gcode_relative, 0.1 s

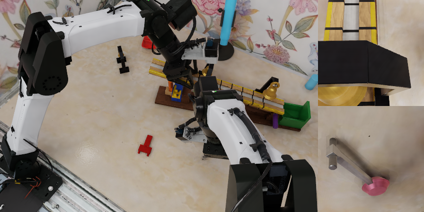R 339 -124 56, 25 -26 -93, 93 34 15, 55. L 442 41 141, 16 -55 -82, -95 -31 3, 59. Camera -7 -140 714, 46 30 -83, 54 -84 -1

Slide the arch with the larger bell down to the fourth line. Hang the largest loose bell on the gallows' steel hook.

T1 G91 G1 X0.6 Y-0.6 Z0.0 A-1.3 B1.9 C7.4 S55.8
T2 G91 G1 X-0.6 Y-1.2 Z0.1 A-0.1 B0.2 C-0.2 S59.2
